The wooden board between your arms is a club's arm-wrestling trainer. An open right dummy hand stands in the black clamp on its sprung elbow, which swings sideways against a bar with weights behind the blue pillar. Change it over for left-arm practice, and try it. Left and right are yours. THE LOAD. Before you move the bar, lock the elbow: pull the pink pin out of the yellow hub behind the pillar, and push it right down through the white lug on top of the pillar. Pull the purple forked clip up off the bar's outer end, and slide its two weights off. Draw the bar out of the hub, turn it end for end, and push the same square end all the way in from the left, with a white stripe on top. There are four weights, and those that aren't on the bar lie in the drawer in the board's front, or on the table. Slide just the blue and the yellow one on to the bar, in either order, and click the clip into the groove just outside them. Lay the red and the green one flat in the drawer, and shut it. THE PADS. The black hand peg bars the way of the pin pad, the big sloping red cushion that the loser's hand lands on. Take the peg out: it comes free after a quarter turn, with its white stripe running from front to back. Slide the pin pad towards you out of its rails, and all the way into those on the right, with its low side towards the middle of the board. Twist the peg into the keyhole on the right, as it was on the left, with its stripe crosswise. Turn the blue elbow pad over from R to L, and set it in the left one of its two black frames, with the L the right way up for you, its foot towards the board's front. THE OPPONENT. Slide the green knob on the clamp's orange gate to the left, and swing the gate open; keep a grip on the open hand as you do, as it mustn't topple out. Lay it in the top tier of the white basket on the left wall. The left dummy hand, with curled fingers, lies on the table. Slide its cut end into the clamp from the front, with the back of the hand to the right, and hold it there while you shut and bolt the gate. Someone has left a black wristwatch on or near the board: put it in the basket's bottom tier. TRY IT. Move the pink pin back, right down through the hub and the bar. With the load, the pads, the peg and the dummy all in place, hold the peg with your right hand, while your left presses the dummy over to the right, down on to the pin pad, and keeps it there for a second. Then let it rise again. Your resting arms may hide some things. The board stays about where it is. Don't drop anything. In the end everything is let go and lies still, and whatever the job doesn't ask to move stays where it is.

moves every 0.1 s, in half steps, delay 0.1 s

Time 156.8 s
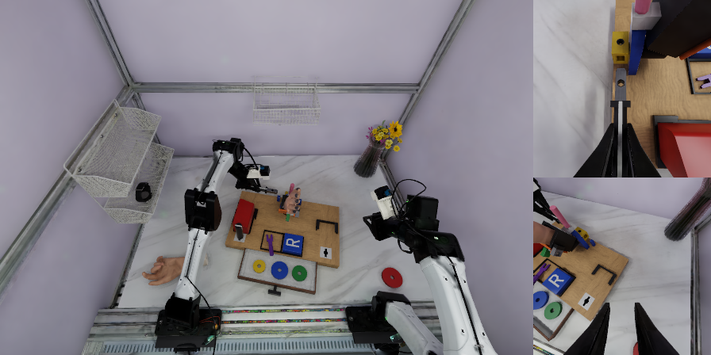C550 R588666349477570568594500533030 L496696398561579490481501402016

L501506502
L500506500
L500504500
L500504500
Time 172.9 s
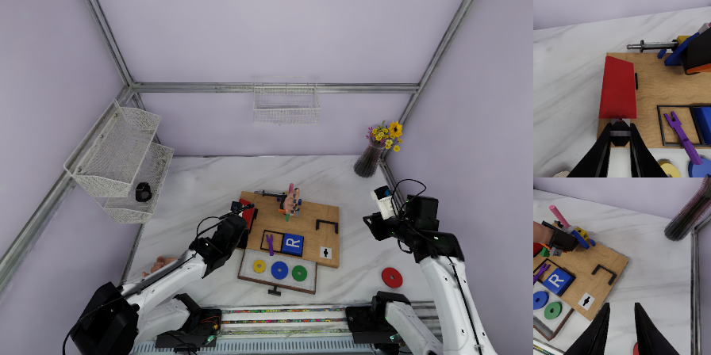C550 R588666349477570568594500533030 L479691353514567573598500481023

L497500500500498500477
L497500500500498500477
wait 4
L500500500500516500490
L500500500500532500490
L502500499500548500490
L506500498501558504490
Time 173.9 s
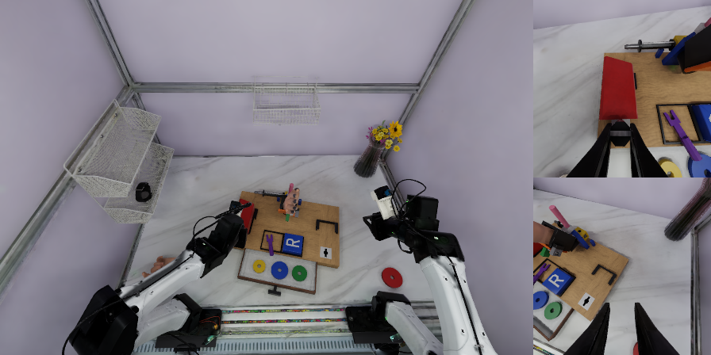C550 R588666349477570568594500533030 L479691353520567572597497476024

L509500495503562507490
L511500494506566508490
L511500494506566508490
L511500494505568506490
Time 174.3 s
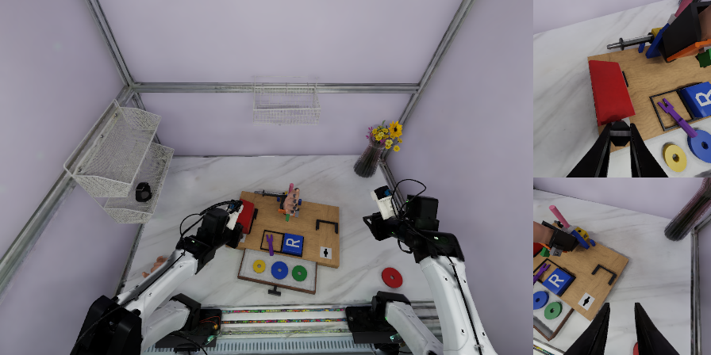C550 R588666349477570568594500533030 L479691353538567564587496451024

L511500494505568506490
L509500492505568506490
L508500491505566506490
L508500491507566505490
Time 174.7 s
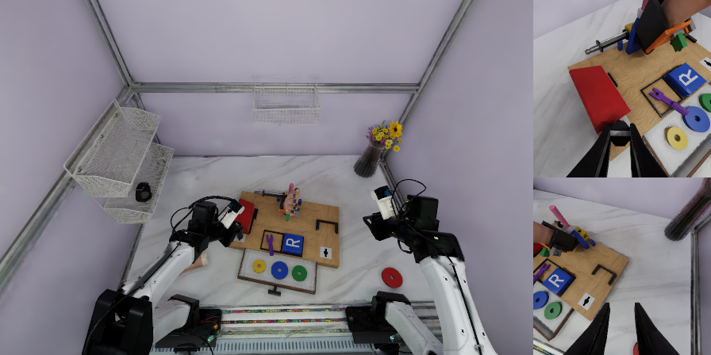C550 R588666349477570568594500533030 L479691353554566552572496431024

L507502489507566505490
L507500489507566505490
L507500489505566503490
L506500488507566502490
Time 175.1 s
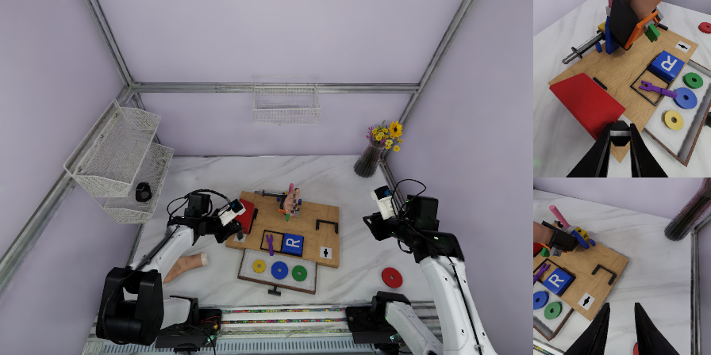C550 R588666349477570568594500533030 L480691353567567532546496411024

L503500487507566502490
L501500486506564501490
L501500486507564499490
L499500486507564499490
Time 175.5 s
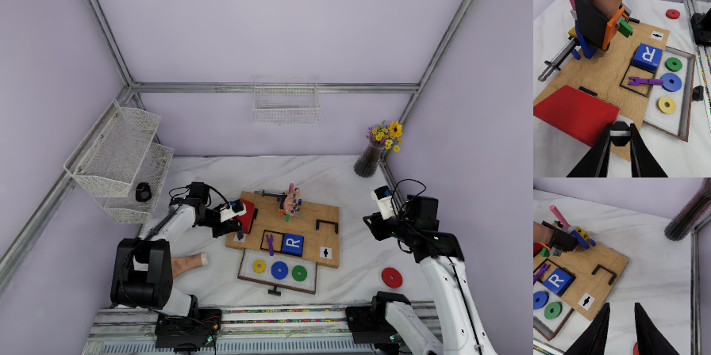C550 R588666349477570568594500533030 L480691353574567511518496402024

L499500486507564499490
L499500486507564499490
L497500487506546498490
L498500488506530498490
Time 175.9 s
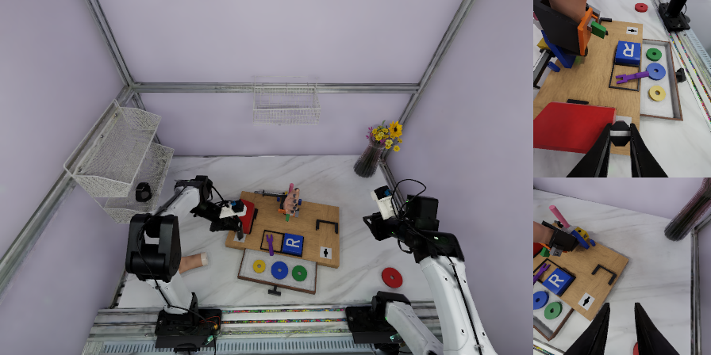C550 R588666349477570568594500533030 L480691352574567490490496401024

L498500488507518499490
L499500496504512499490
L500484497503508500490
L499466498500506500490
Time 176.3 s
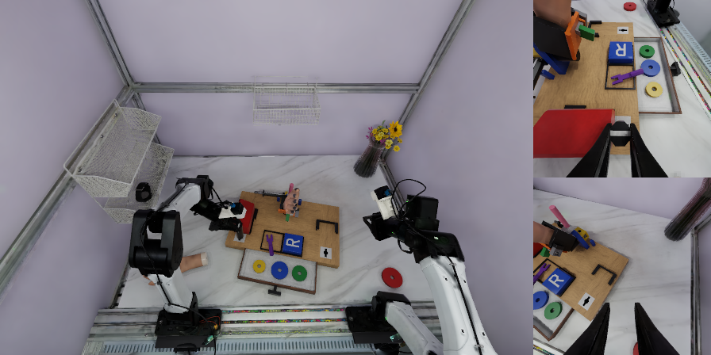C550 R588666349477570568594500533030 L480691351573566486481499402024

L499450498
L499438498
L500450497
L500464497
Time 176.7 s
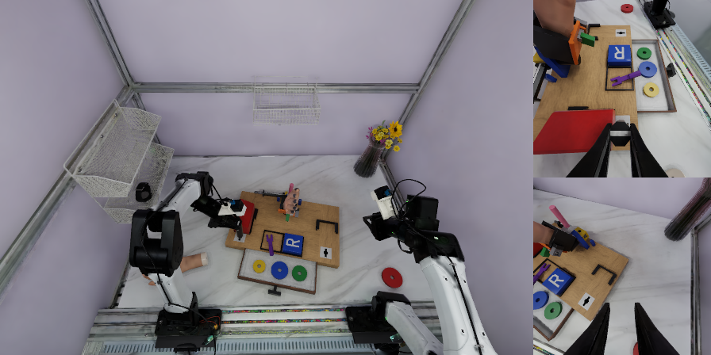C550 R588666349477570568594500533030 L480687352572567484479499402024

L502472496
L502474496
L502476496
L503476495
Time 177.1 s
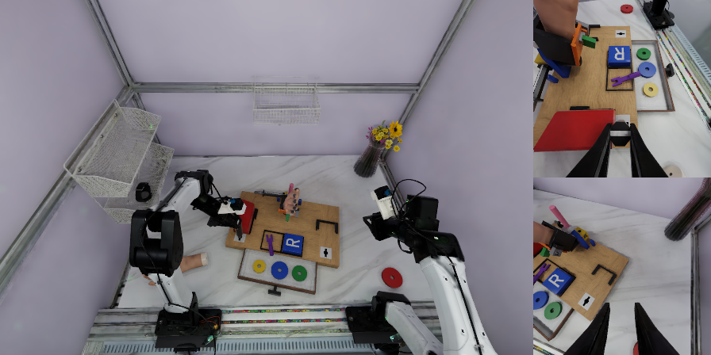C550 R588666349477570568594500533030 L480686352572568484479499402024

L503478495
L503480495
L503484495
L505488496
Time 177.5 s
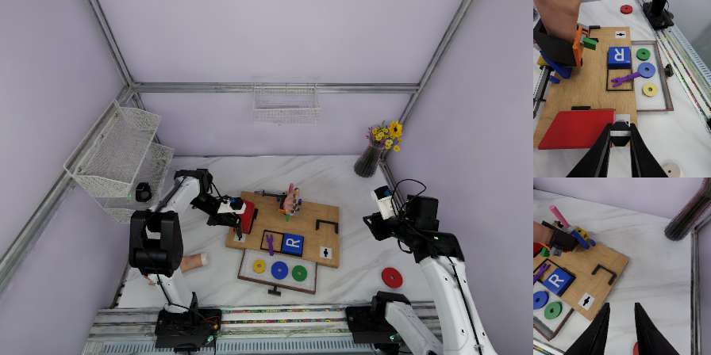C550 R588666349477570568594500533030 L479685352571568484479499402024

L505492496
L504496499
L504496499
L504498499
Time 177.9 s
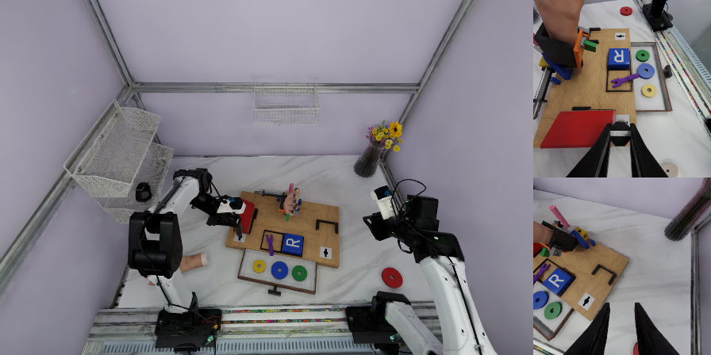C550 R588666349477570568594500533030 L479684351572568484479500402024

hold
hold
hold
hold
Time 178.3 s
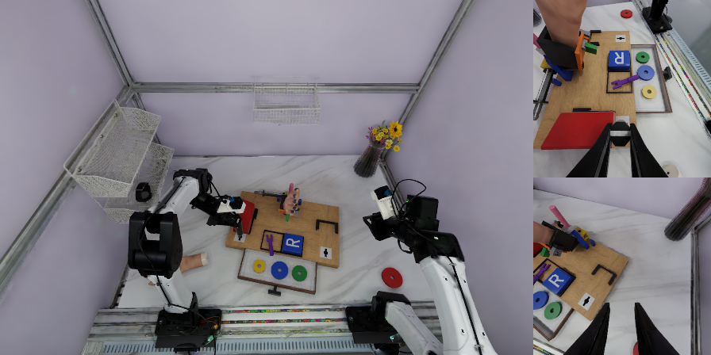C550 R588666349477570568594500533030 L480683351573567484479500402024

hold
L505488481504504505490
L511476463509506508490
L520476435516512513490
L524490416517516517490
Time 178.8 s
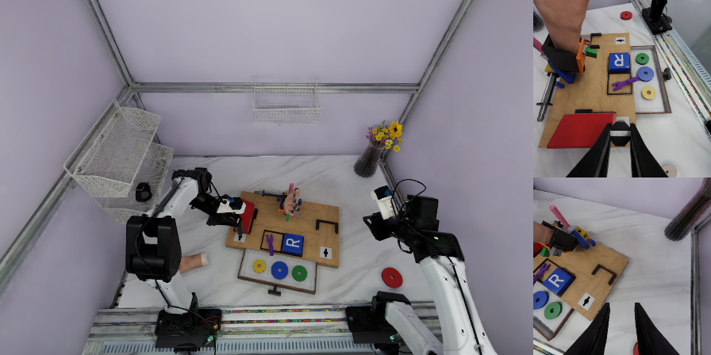C550 R588666349477570568594500533030 L481680349573567486478504403024

L515508433511512520490
L511520444513510523490
L512524449516510526490
L518526439524514530490
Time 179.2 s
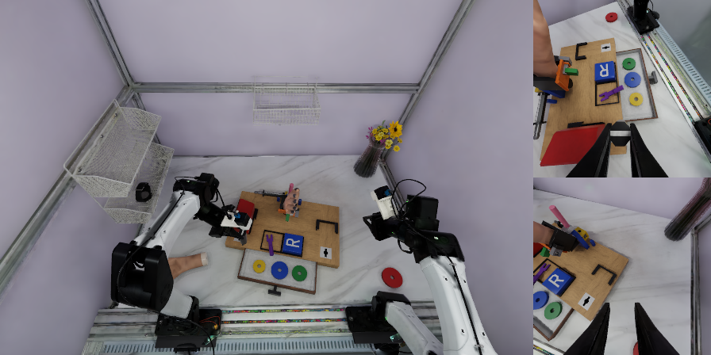C550 R588666349477570568594500533030 L485676337569571486470510405024

L525520439528516531490
L527522445533516535490
L529526453536516535490
L529530463537514537490
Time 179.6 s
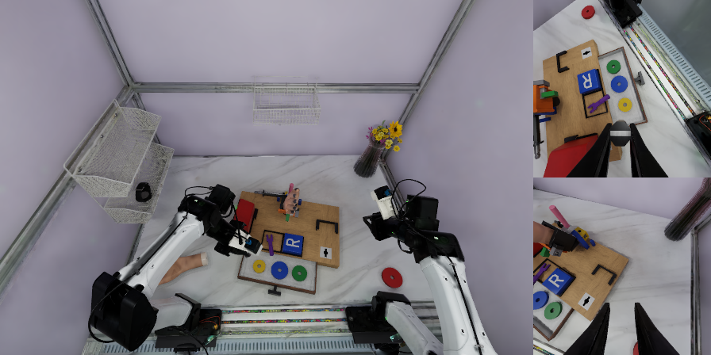C550 R588666349477570568594500533030 L492676321558581486453519414024

L528530474540512537490
L530528489545510536490
L530528496546508535490
L532526505548508533490
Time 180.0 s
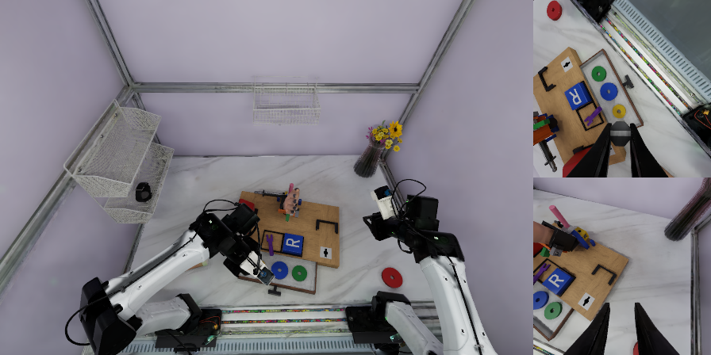C550 R588666349477570568594500533030 L497678311545589490438523425024

L536524512551508531490
L542522523552510530490
L548516531554510526490
L553510540555512523490
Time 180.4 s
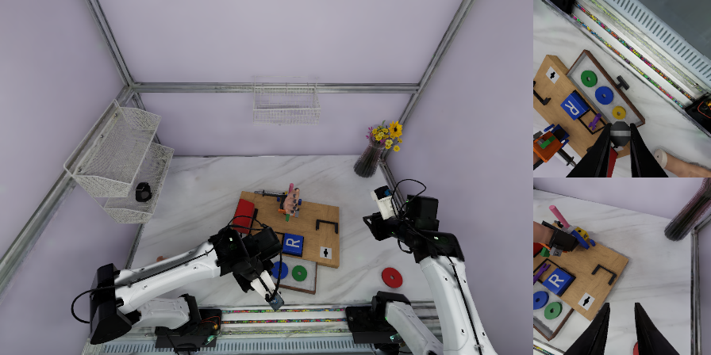C550 R588666349477570568594500533030 L502683304526596502423523441024

L554508544556514521490
L555510548556516521490
L554512551556518521490
L557512557556520521490
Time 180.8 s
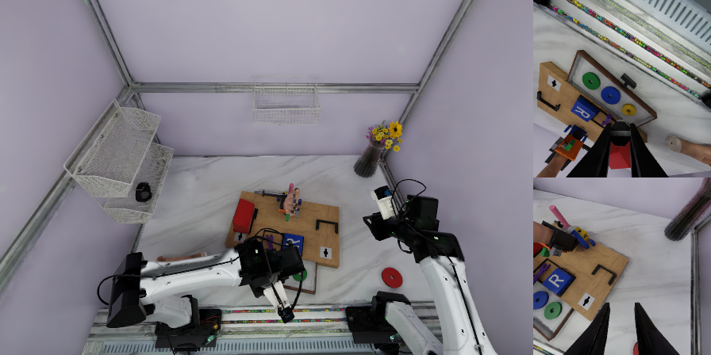C550 R588666349477570568594500533030 L509685304515597518413521455024

L558512561556524521490
L558512569556526521490
L558512571556528521490
L557512580556530524490
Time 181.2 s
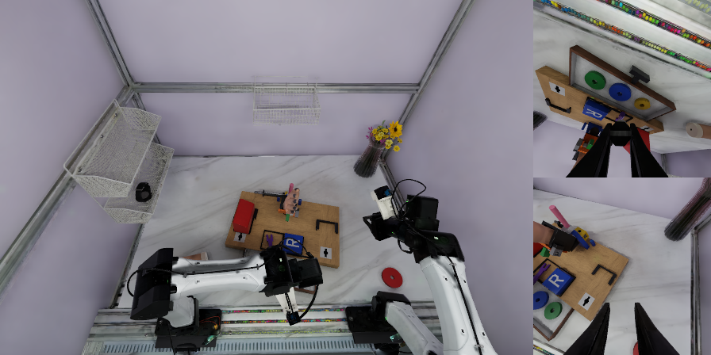C550 R588666349477570568594500533030 L515689308507595531407517469024

L559512586556530524490
L558514597555530523490
L553512604553528521490
L544506596547522516490
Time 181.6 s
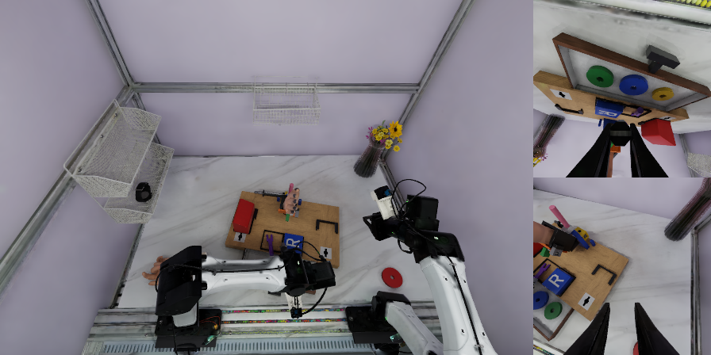C550 R588666349477570568594500533030 L522694317502588548401508488024

L537508583541516513490
L533512569538512508490
L528516560533510506490
L521520555531508506490
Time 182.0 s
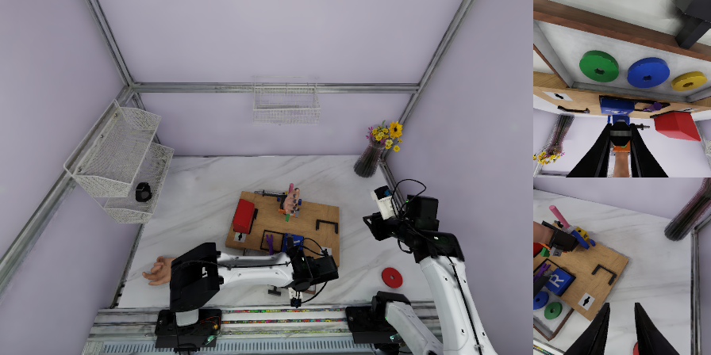C550 R588666349477570568594500533030 L526697325501583556400503498024

L513522548528504509490
L507522541525502508490
L504522533522500508490
L500522528521498506490
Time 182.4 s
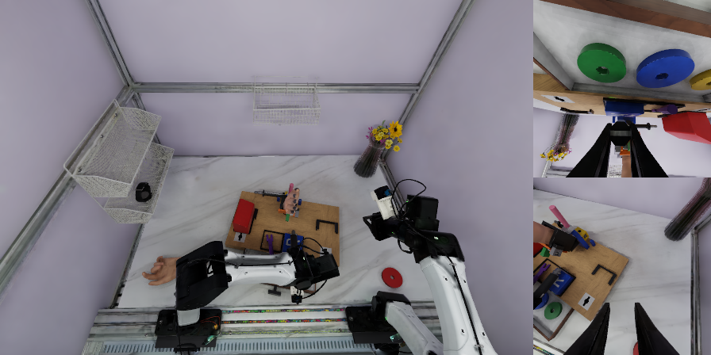C550 R588666349477570568594500533030 L529699329504580560400503502024

L497522528521496506490
L496524527519496505490
L496518527519496505490
L495516525518496506490
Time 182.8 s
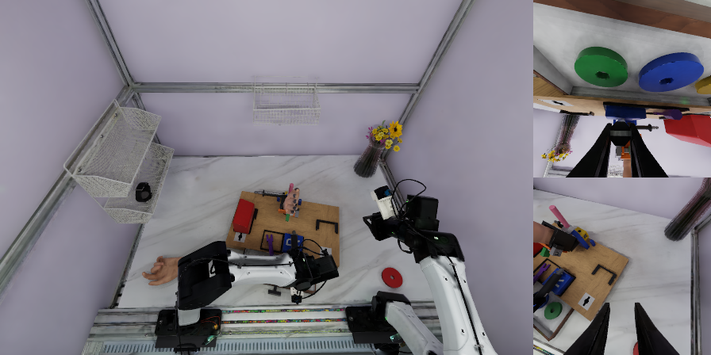C550 R588666349477570568594500533030 L529702329504579561400503503024

L495514522516496507490
L495514522516496507490
L495514522516496507490
L494514521516496507490
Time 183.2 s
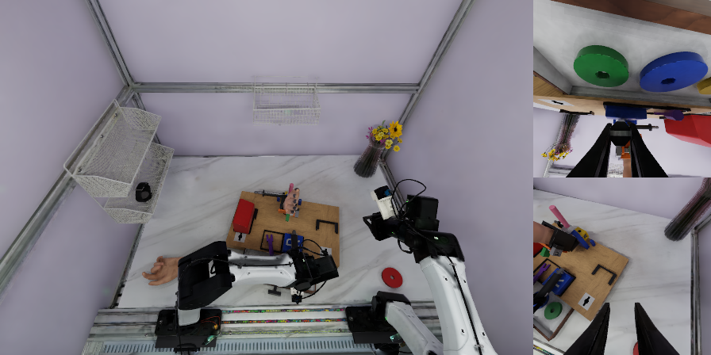C550 R588666349477570568594500533030 L530702330504578562400503503024

L494512518513496507490
L492508512509498505490
L492506506504498505490
L494504502
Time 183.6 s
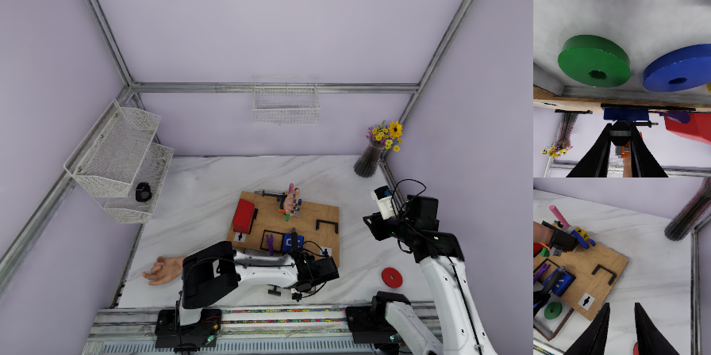C550 R588666349477570568594500533030 L530703332502574567400501502024

L496502501
L496502501
L496502501
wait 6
L497500500498500501514
L497502500498500501514
L497500500500500500513
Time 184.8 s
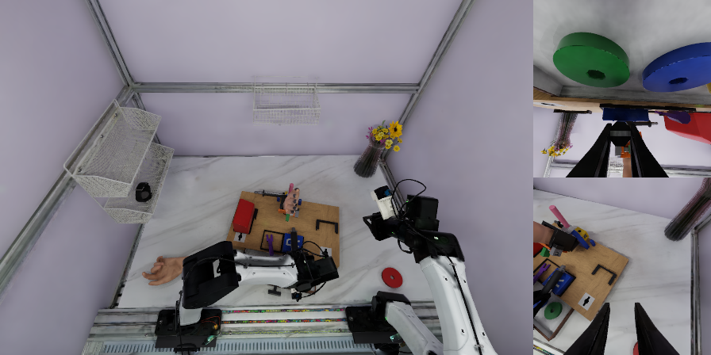C550 R588666349477570568594500533030 L529704333501574567400500501030

L507494497
L513488494502504493500
L513490494502502493500
L502452477502498490500
L493414462500494487500
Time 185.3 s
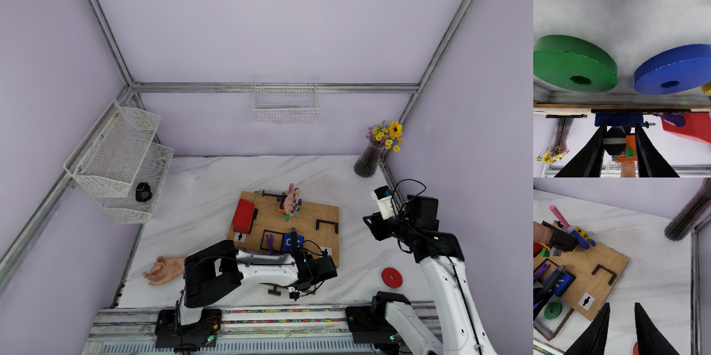C550 R588666349477570568594500533030 L527705333498575566400497500037

L470396470500484474500
L451390491499472464500
L435408506498464460505
L424434511494460461505
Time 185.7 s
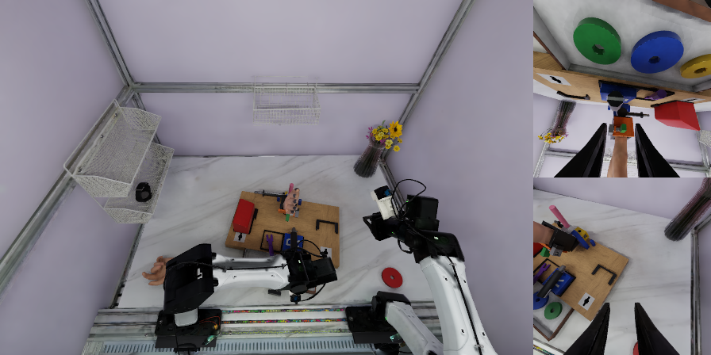C550 R588666349477570568594500533030 L524691329504574567401510495038

L426454511491458464506
L434458510491460461500
L444460510492460458500
L445462509493460457500
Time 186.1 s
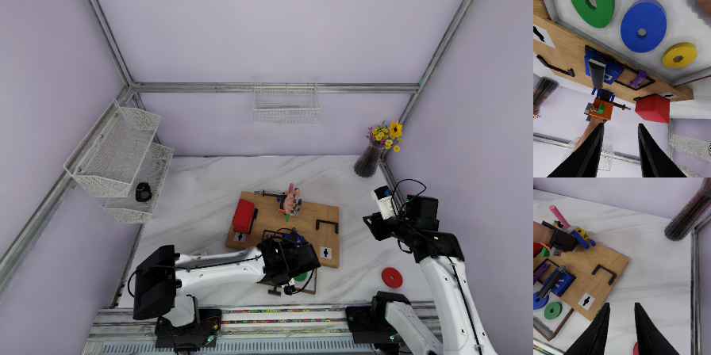C550 R588666349477570568594500533030 L512682331503575566407526475044

L451466509493460457505
L452468508493460457500
L456472510493460454500
L456474510493460454500
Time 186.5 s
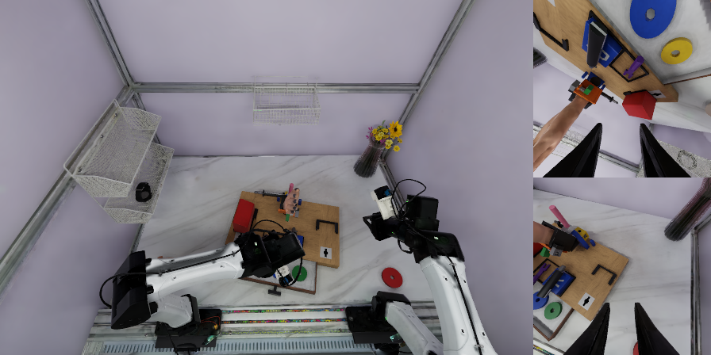C550 R588666349477570568594500533030 L505677333505575566418540459049

L459476510493460454500
L465476511495460453500
L468480511495460453507
L469482510495460453507
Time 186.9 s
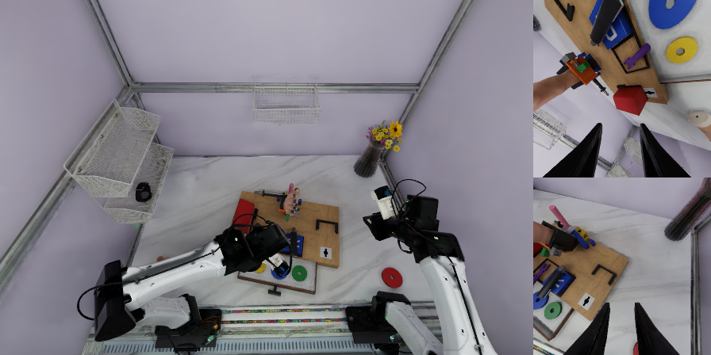C550 R588666349477570568594500533030 L496674336507575565440555442050

L472482513494460451506
L474482513495462450500
L479484515497462448500
L483484514497462448500
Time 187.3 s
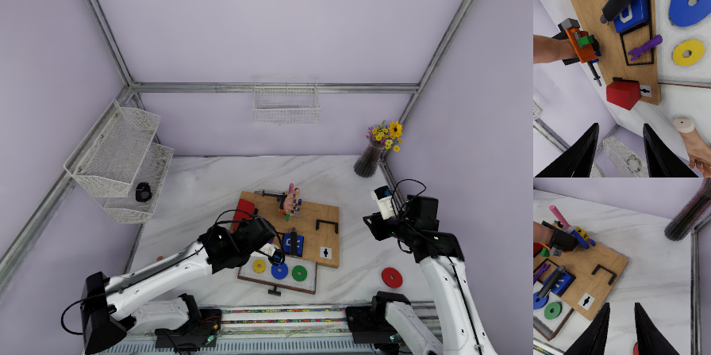C550 R588666349477570568594500533030 L489672337507576565464562431057

L487484516498462447505
L490486519498460447505
L491488518500460446505
L492490519500460446500
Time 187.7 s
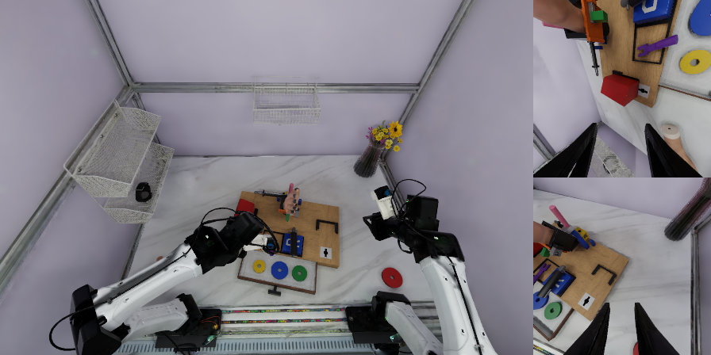C550 R588666349477570568594500533030 L484672339509576565491565425062

L495490519501462445500
L496490521501462445500
L500492523503462446505
L502492524503460446505
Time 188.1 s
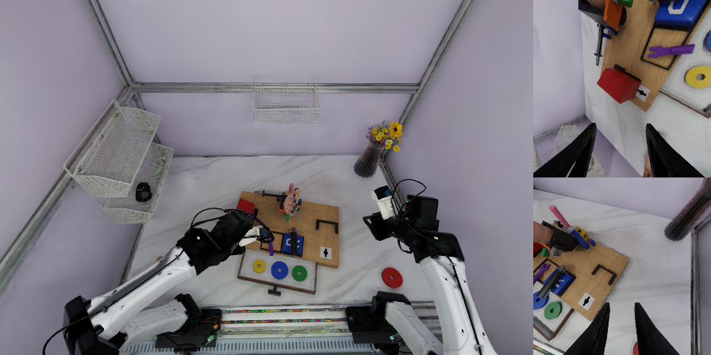C550 R588666349477570568594500533030 L480674341510575565515563424064

L502494524504460445505
L502494524504460445500
L503496526506460444500
L507496528506460444500
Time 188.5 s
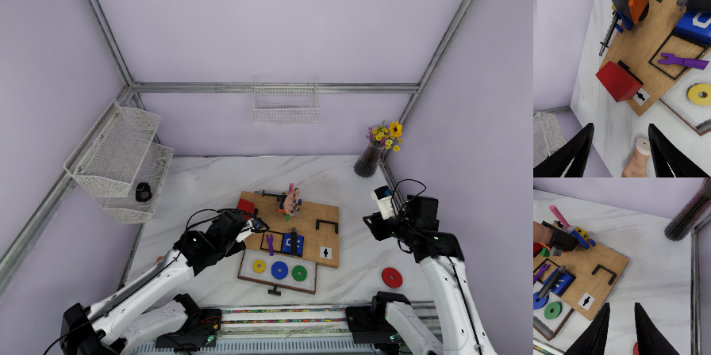C550 R588666349477570568594500533030 L477677343511574566545555430071

L508500529506460444505
L510500528506460444505
L511500530507458445505
L512502531509458444500
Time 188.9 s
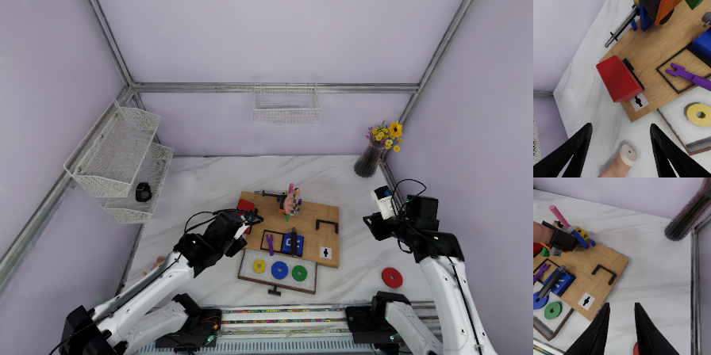C550 R588666349477570568594500533030 L475682345512574567568543440076

L514506533509458444500
L514512533507458445500
L519516533508460447505
L524516532509464451505
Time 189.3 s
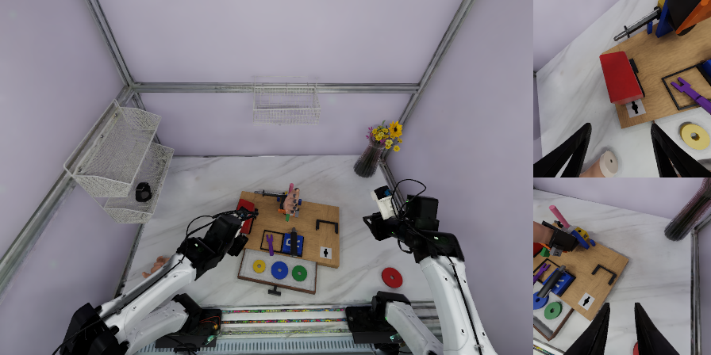C550 R588666349477570568594500533030 L475687347512572568585528456078

L522510531509468457500
L522500531510474461500
L521492529512478467500
L520492525513480471500
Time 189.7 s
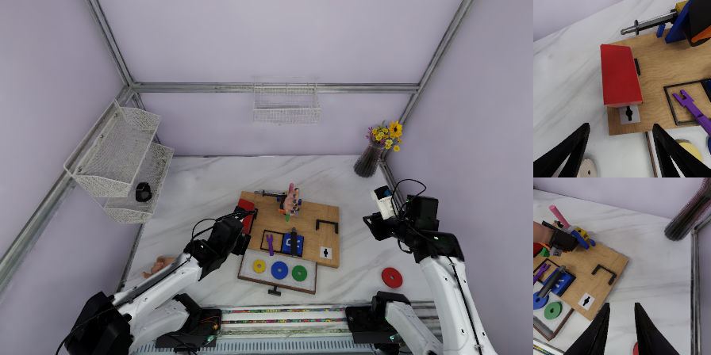C550 R588666349477570568594500533030 L476693349513571569594514469082

L518494522511482476500
L513494523511484478500
L513494523511484478500
L512494521510486481500
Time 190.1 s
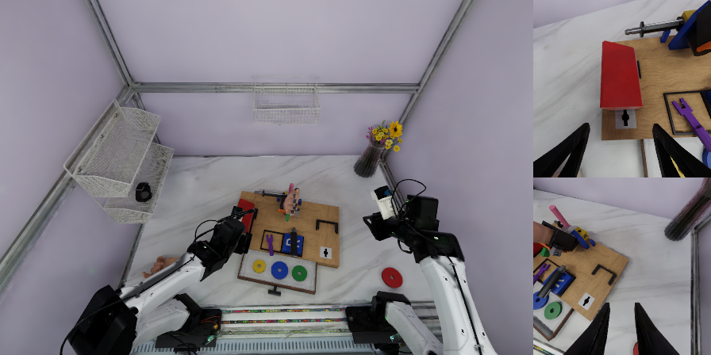C550 R588666349477570568594500533030 L477696350513570570597506476082

L511488520510488484500
L509482518511492488500
L508480516511494491500
L507482515511496491500
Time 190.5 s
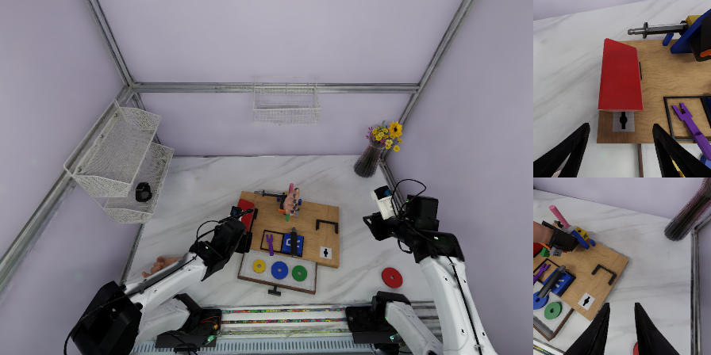C550 R588666349477570568594500533030 L478697351513569571598502480082

L507482512511496494500
L507482512511496494500
L506484511509496495500
L502488509505498496500
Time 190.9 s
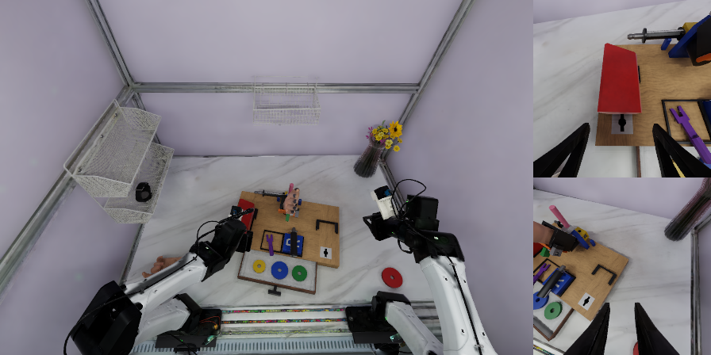C550 R588666349477570568594500533030 L478696351514567573598501481082

L501494504
L500496503
hold
hold
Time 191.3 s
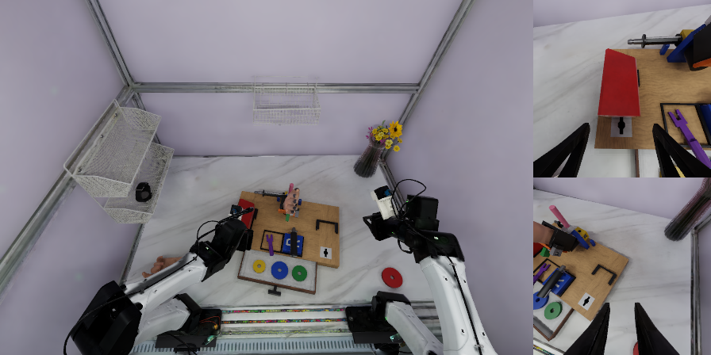C550 R588666349477570568594500533030 L479695352514566574598500481082

L505512516500500500494
L508520529500500500494
L510528538
L510520538
L512506531505504496500
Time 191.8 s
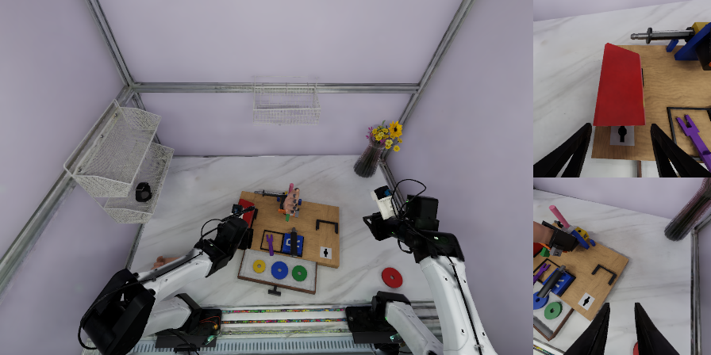C550 R588666349477570568594500533030 L479700355511568573599501484076

L514500527505506496500
L513500526505506496500
L513504523503506497500
L512504521503506497500
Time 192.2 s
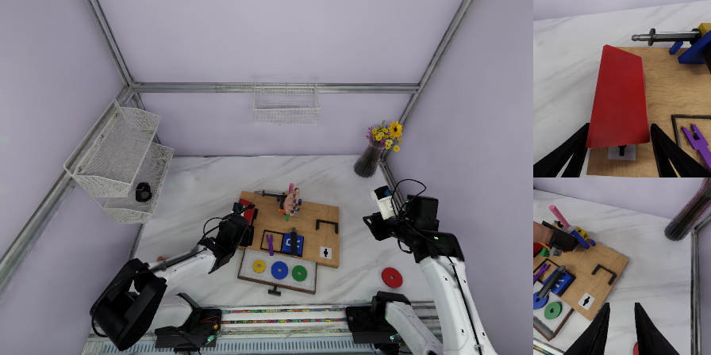C550 R588666349477570568594500533030 L479702359512567574599500484076

L512502521502506499500
L510504522
L511500517
L511494514503506497500
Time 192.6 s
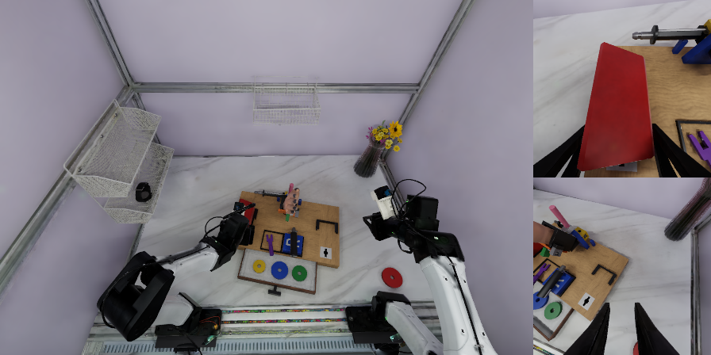C550 R588666349477570568594500533030 L480704360512567573599500484076

L512488511503506497500
L510490510
L508492509
L508492509
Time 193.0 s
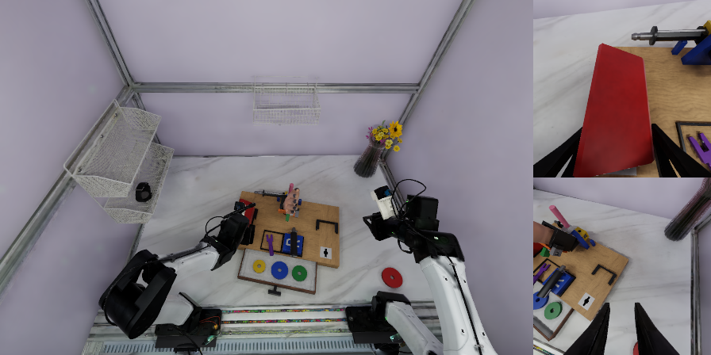C550 R588666349477570568594500533030 L480704361513566574599500483076

L506494508
L505496503
hold
hold
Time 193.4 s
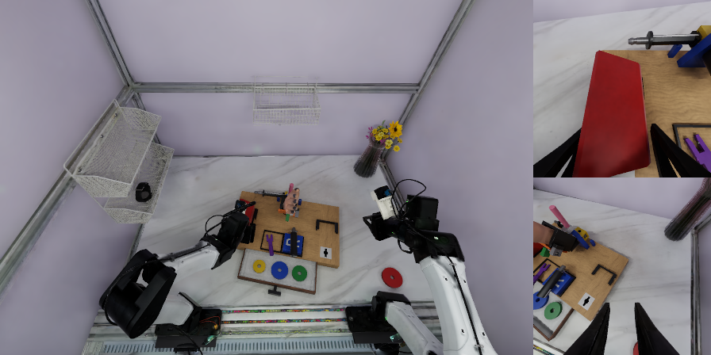C550 R588666349477570568594500533030 L481703362514566574598499481076

hold
L498502501500498500460
L497502500500498500460
L500502500500498500460
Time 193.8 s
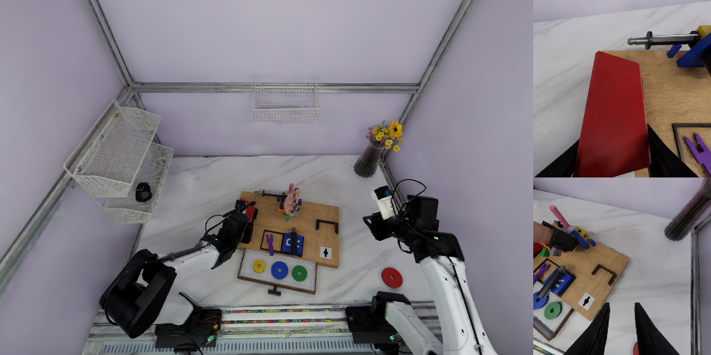C550 R588666349477570568594500533030 L481703362515566574598500481058

L500502500500498500460
L500502500500498500460
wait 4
L493502482
L491502466
L489502468
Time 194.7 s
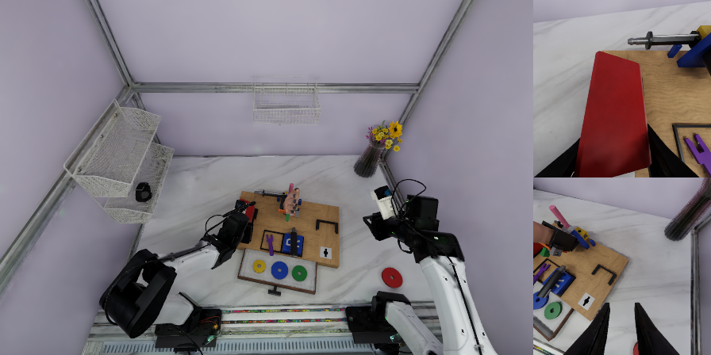C550 R588666349477570568594500533030 L481703362514566574598500481058

L486502457
L488502456
L486502454
L488502466
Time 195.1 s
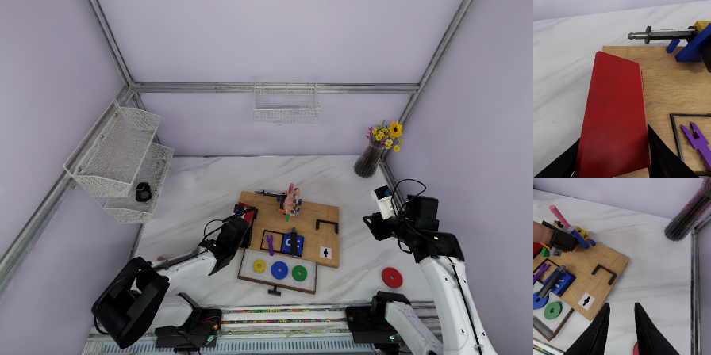C550 R588666349477570568594500533030 L480703358514565574598500482058

L489502470
L489500473
L488502469
L486502470
